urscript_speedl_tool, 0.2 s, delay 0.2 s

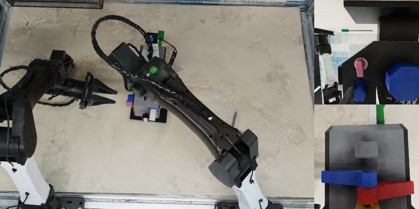R -13 804 344, 6 87 48, 99 -1 -12, 76. L -132 881 304, 95 29 -13, 13 2 99, 24. Camera 1002, 1 95 30, 100 -1 0

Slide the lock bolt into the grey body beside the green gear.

speedl(in_tool([0.000, 0.000, 0.000, 0.00, 0.00, 0.00]), a=5) # right
rq_move(160) # right
speedl(in_tool([0.001, -0.002, 0.004, 0.00, -0.01, -0.02]), a=5) # left
rq_move(189) # left
